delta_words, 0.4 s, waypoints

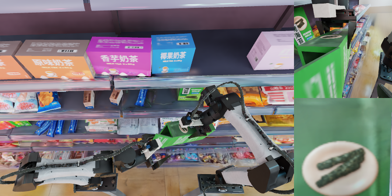R 172 709 312, -60 79 -11, -25 -5 97, 70. L 51 690 229, 88 20 44, 43 10 -90, 93. Camera 837, -2 82 57, 100 2 0

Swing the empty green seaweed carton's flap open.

R away 1 tipaway 0 close 1 L right 5 down 10 near 49 tipnear 1 ccw 1 tipleft 2
